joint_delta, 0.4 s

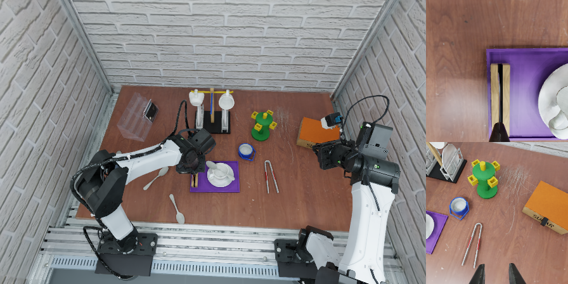R joints -17 54 69 -63 -25 -25, 251 -309 293, 68 22 -69, 30 -95 -1, 24. L joints -43 97 66 -48 -11 -43, 270 98 83, 26 1 -97, 2 -100 0, 0. Camera -150 -5 932, 54 3 -84, 4 -100 -1

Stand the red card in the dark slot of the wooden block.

R500500500500500500501 L500507499508504498499
